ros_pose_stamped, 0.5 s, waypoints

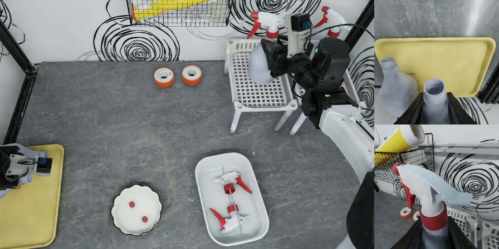R 555 -222 309, 89 43 -14, 43 -90 -4, 36. L 263 426 124, 0 1 -100, -100 -9 0, 34. Camera 6 1 845, 50 -1 -87, -2 -100 0
right_pose: {position: {x: 0.5552, y: -0.2223, z: 0.3087}, orientation: {x: -0.738, y: -0.157, z: -0.637, w: 0.159}}
right_gripper: {position: 0.0364}
left_pose: {position: {x: 0.2630, y: 0.4255, z: 0.1242}, orientation: {x: -0.738, y: 0.675, z: 0.007, w: 0.004}}
left_gripper: {position: 0.0345}

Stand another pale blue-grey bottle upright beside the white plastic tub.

right_pose: {position: {x: 0.6376, y: -0.2350, z: 0.2745}, orientation: {x: -0.727, y: -0.116, z: -0.667, w: 0.115}}
right_gripper: {position: 0.0316}
left_gripper: {position: 0.0274}
